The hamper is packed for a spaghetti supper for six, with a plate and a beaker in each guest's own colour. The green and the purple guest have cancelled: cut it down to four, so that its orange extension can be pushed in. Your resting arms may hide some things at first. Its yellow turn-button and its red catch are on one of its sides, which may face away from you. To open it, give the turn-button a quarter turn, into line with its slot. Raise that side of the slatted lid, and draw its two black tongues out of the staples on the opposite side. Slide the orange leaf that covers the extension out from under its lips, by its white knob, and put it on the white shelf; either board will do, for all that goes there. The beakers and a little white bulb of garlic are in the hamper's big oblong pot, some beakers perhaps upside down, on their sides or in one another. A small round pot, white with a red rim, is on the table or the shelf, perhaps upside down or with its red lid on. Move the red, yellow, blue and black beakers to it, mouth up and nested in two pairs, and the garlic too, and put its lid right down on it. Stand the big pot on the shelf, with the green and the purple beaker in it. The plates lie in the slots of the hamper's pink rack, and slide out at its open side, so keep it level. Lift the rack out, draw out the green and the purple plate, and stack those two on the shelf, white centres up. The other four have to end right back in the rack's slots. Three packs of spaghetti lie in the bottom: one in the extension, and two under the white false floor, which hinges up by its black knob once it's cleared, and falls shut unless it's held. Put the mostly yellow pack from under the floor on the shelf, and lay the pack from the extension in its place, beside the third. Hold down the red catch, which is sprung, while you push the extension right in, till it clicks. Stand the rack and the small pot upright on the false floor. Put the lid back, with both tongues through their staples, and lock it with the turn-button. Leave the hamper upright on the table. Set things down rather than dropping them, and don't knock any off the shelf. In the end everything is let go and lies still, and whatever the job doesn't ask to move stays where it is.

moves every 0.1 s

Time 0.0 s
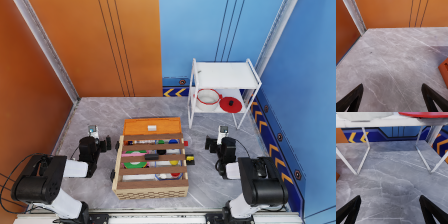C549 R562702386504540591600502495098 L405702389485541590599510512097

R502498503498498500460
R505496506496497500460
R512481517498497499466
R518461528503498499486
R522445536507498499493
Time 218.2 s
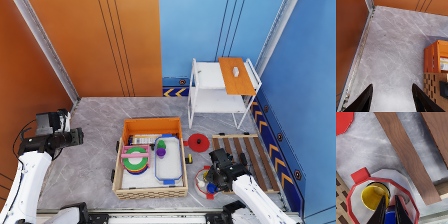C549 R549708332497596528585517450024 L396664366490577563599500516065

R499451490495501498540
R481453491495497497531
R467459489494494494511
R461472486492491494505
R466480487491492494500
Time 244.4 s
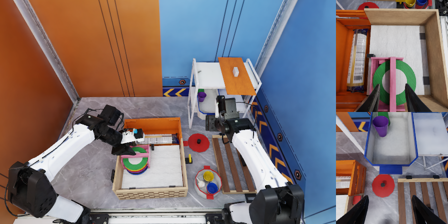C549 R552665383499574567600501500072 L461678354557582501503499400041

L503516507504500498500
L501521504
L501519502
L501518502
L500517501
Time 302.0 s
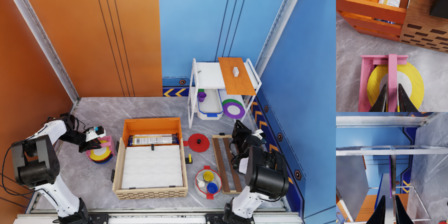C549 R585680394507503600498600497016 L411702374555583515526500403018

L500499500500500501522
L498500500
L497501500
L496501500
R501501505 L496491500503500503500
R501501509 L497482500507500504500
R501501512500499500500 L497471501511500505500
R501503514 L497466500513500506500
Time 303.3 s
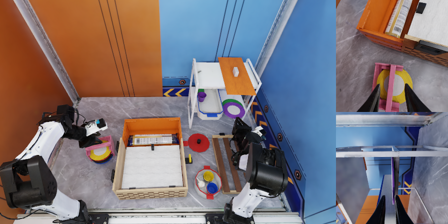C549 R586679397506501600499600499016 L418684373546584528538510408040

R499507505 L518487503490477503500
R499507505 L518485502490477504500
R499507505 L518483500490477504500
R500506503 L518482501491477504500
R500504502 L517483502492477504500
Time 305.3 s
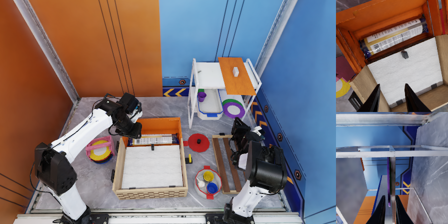C549 R585681399506503600498600497016 L462678372520597516594486468040

L525522509495481502500
L522521509496482503500
L521520509496483503500
L518518509497485503500
L515517509498486503500
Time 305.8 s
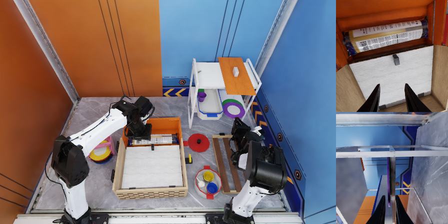C549 R585681399506503600498600497016 L471685372518598511597484484040

L513516509498488504500
L512515509499489504500
L508512509500492504500
L505512507500492504500
L504511507500493504500
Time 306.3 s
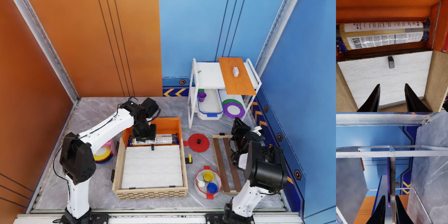C549 R585681399506503600498600497016 L476688373516598508599484496040

L504510508501494504500
L505512507500495504500
L505512507500495504500
L504511507501496504500
L504511507501497504500
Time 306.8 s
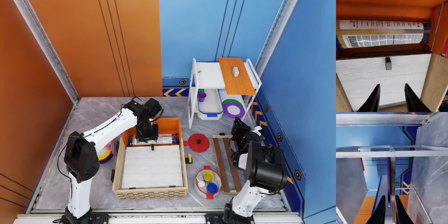C549 R585681399506503600498600497016 L478690373515599507599485501040

L505511506501499504500
L504510507501499504500
L502510507502499504500
L500509506502499504500
L499508506502499504500
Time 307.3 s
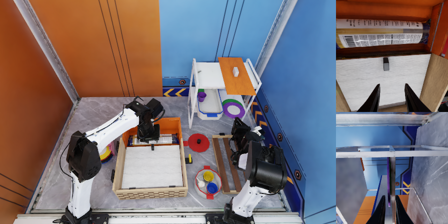C549 R585681399506503600498600497016 L479690373515599506599485502040

L499508507502499504500
L499508507502499504500
L499507506502499503500
L499505504
L500501503
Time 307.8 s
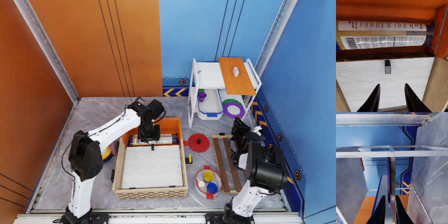C549 R585681399506503600498600497016 L479692374512599507599488502040

L500501503
hold
hold
hold
hold
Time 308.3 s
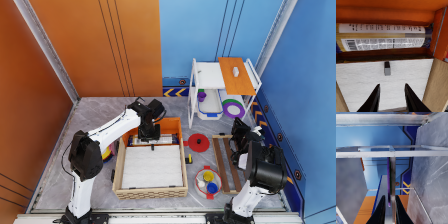C549 R585681399506503600498600497016 L479692375512599509599488502040

hold
hold
L499501498
L499501498
L499501498
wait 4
R500498500
R501497501501499500500
R501497501
R501497501
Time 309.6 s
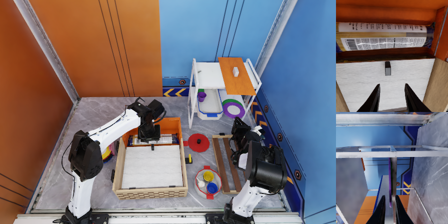C549 R586680399506502600498600498016 L479693375511599508599488502040

hold
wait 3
R501500500500500500495
R500500500500500500495
R500500500500500500495
R500500500500500500495
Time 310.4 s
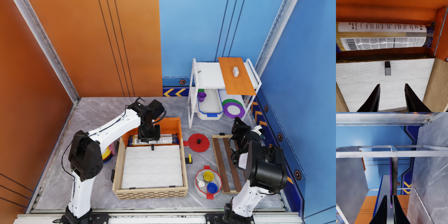C549 R585680399505502600498600498008 L479693375512599508599488502040

R500500500500500500495
R500500500500500500495
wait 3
R500501500500500500508
hold
hold
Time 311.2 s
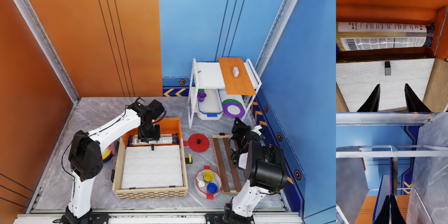C549 R585680399505501600498600499003 L479693375512599508599488502040

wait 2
R500495501501500500505
R500489503503500499500
R501489507503499499500
R501490510
R501494508
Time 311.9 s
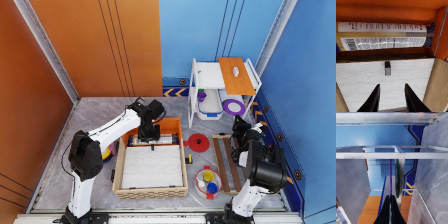C549 R586677401505498600499600502003 L479693375512599508599488502040

R500501507
R500505507
R499504506
R499503504499500500500
R498502502
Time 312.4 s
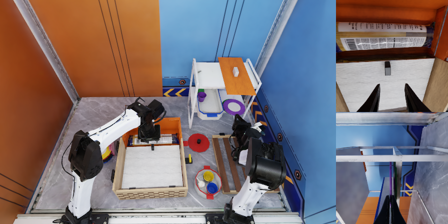C549 R587679403505500600499600500003 L479693375512599508599488502040

R498504502499500500500
R498506501498500500500
R498503501
R498502501
R498501501
R498501501
R498501501
R498501501
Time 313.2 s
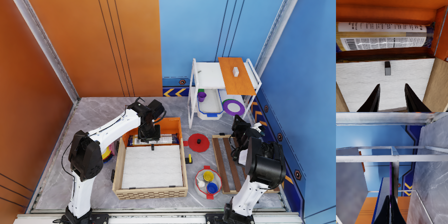C549 R587680403505501600499600499003 L479693375512599508599488502040

R498501501
hold
hold
hold
hold
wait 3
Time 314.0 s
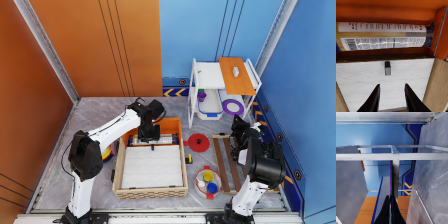C549 R586680404504501600499600499003 L479692375512599508599488502040

R500501503
R501502506
R501502508500499500500
R501502509
R501502508
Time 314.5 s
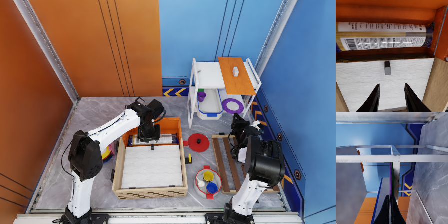C549 R586680406504501600499600499003 L479692375512599508599488502040

R500502508
R500502507
R499502507
R500503505
R500503503
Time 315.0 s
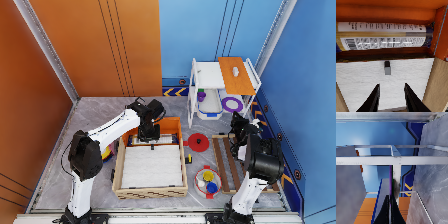C549 R586680409503501600499600499003 L479692375512599508599488502040

R500503501
R500503500
R500503500
R500503500
R500502500
R500502500
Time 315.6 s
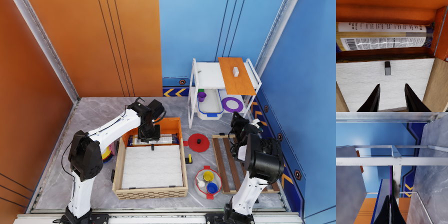C549 R586680409503500600499600500003 L479692375512599508599488502040

R500502500
R500502500
hold
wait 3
R500502500500500501518
R500502500500500501518
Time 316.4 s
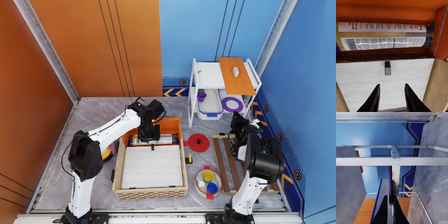C549 R586680409503500600499600500009 L479692375512599508599488502040

R500500500500500501511
R500495499
R500494499
R500494499
R500494499
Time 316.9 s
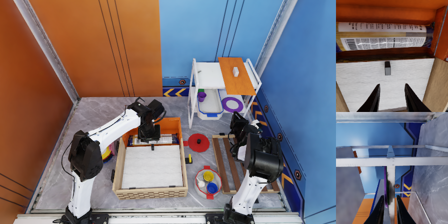C549 R586682409503502600498600498020 L479692375512599508599488502040

R500494499
R500494499
R500494499
R500495499
R500495499
R500497499
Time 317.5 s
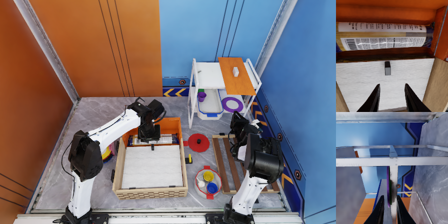C549 R586681409503501600498600499020 L479692375512599508599488502040

hold
hold
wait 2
R499501491 L502507506502500498500
R499501483 L504515511504501497500
R499501477499501500500 L504520511504501497500
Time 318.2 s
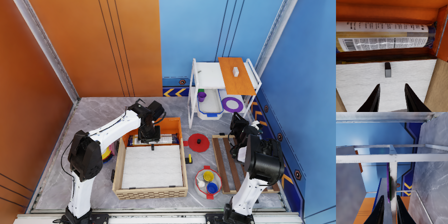C549 R585681406504502600498600498020 L479695375512599508599488502040

R499498478 L504521510503501497500
R500497480500501500500 L504518509503500498500
R501499482 L503517508
R501502483499501500500 L502516507
R501503485 L502515506
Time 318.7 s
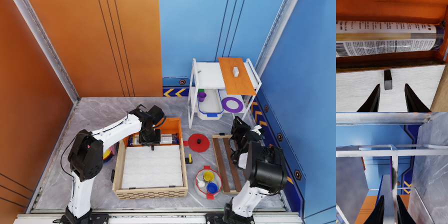C549 R585680399505502600498600498020 L479702375513599509599487501040

R500503490 L502511506
R500503492 L502509506501500499500
R500503492499501500500 L500510504
R501504492 L500511503
R501503492 L498512501498500501500
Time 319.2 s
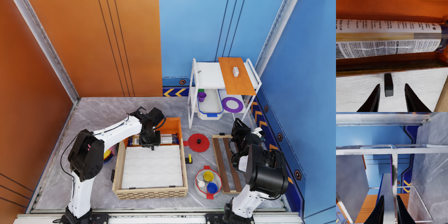C549 R584679396506502600498600498020 L479705375513599510599487501040

R502504493 L498510501
R502505493 L497510500498500501500
R503505495 L497510500
R502504497 L498509501
R502504498 L499508502
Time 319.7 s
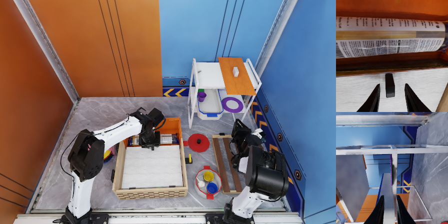C549 R585679395506502600498600498020 L479705374513599509599487502040

R502504498 L499508502
R502504498 L499508502
R501504498 L499508502
R500503499 L499508502
L499507502
L500507501
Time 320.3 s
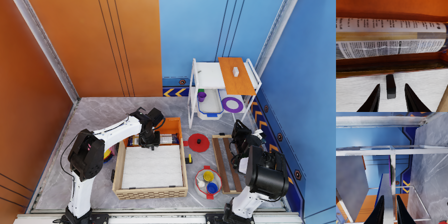C549 R585680394507503600497600497020 L478706375513599509599487502040

L500506500
L500503500
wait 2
R500502500
R500502500
R500502500
R500502500
R500502500
R500502500 L500500500500500500495
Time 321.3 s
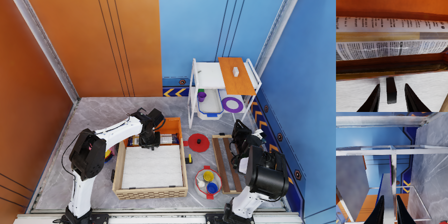C549 R585680394506502600498600498020 L478707375512599508599488502040

L500500500500500500495
L500500500500500500492
L500500500500500500492
L500500500500500500492
L500500500500500500492
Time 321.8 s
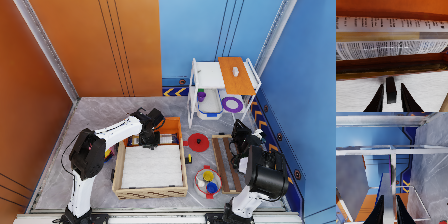C549 R585680394506503600498600498020 L478707375512599508599488502026

L500500500500500500492
L500500500500500500492
L500500500500500500492
L501500500500500500492
L502499500500500500493
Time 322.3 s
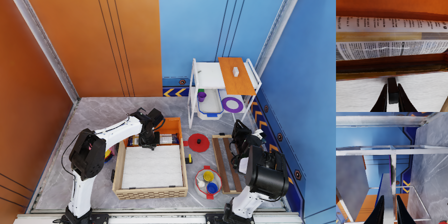C549 R585680394506503600498600497020 L478707375512599508599488502016

L502499500500500500495
L502499500500500500495
L502499500500500500506
hold
hold
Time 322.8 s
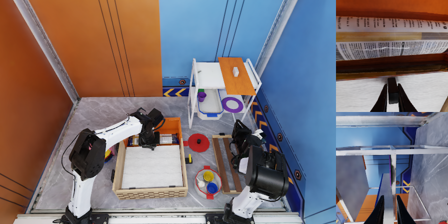C549 R585680394506503600498600497020 L478707375512599508599488502016

hold
hold
R492495499503495494540 L501489505508499501500
R484489497507489489540 L501478509515497501500
R479487495509485485540 L500464506521497501500
R477485493511483482536 L500450503525497500500
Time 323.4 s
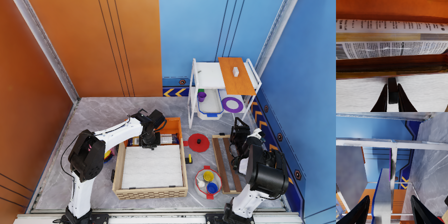C549 R582680393498501600506600499077 L478705375508598515600492502015

R481485494510486485526 L500451502522497498500
R480486493510486485509 L499448498522497498500
R479488492510485484500 L499448494522497497500
R483490493509488487500 L499455495519497496500
R482491492509487486500 L497452490520497497500
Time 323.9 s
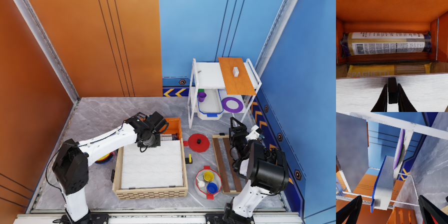C549 R576679391481495598520598509094 L478692372506593537600493500015

R481491491509486485500 L496451485520497497500
R484491492508488487500 L496457487517497497500
R483496492506487487500 L495456482518497497500
R481500492505486487500 L494457478519497497500
R484501493504488490500 L493463481516497497500
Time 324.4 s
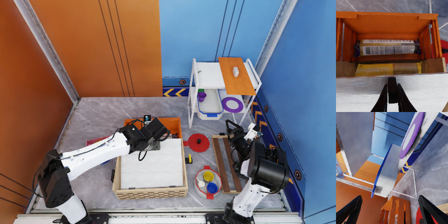C549 R570679388466493594532593518094 L478679365506583555600494499015

R484499493505487488500 L493461477517497497500
R483496492507486486500 L493462474518497497500
R486494494507488488500 L492467479516496497500
R485496494506487488500 L490468474517497497500
R485498495505486488500 L489469470518497498500
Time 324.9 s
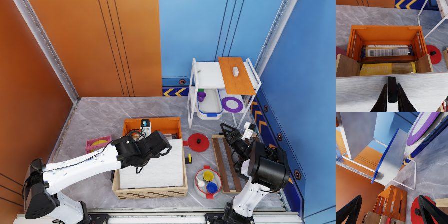C549 R565680385451495587540588527094 L478669356506571570600495497015

R488498497504489490500 L489474474516497498500
R487497497505487489500 L488475471515497499500
R486496495506486488500 L488478469515498499500
R483495494507483486500 L489478466517498499500
R482495493507482485500 L490480465516499498500
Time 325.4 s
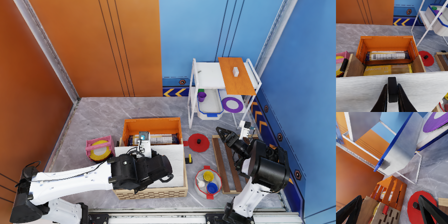C549 R560681383437498577546580539094 L479661344506555583600496495015

R481495491507482484500 L490484468514499499500
R480496490507481484500 L490487471513499498500
R479499488506481485500 L491490474511500498500
R477501487505481486500 L491492477510500499500
R475503485503481486500 L492494481510499499500
